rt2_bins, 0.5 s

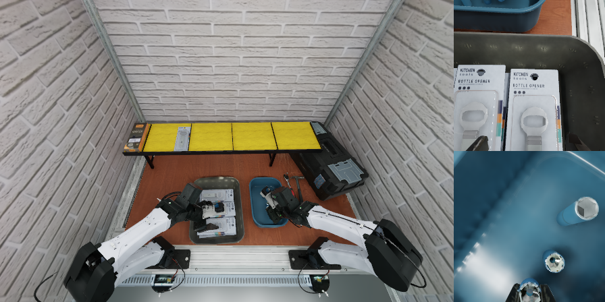R 206 -147 35, 39 29 -87, 61 -79 1, 18. L 135 104 101, 4 -67 -74, -100 -7 1, 59. Camera -124 61 886, 63 -1 -78, 0 -100 1

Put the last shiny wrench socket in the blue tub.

0 128 129 128 129 128 128 213 128 128 128 128 128 128 82
